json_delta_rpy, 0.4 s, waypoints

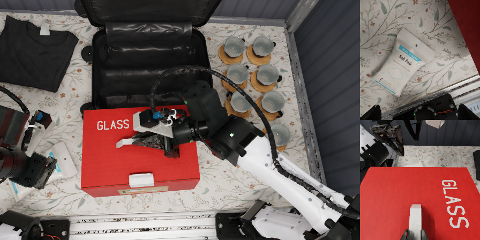R 192 19 249, -6 90 -43, 100 5 -4, 12. L 154 250 205, 21 -9 -97, -42 -91 0, 79. Camera 1 7 886, 35 -13 -93, -4 -99 12

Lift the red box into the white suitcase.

{"right": {"position": {"x": 20.0, "y": -0.9, "z": 80.0}, "rotation": {"roll": 2.8, "pitch": -1.4, "yaw": 1.4}, "grip": 0.00}, "left": {"position": {"x": -0.3, "y": -0.7, "z": -0.1}, "rotation": {"roll": 0.4, "pitch": -0.2, "yaw": 0.1}, "grip": 0.86}}
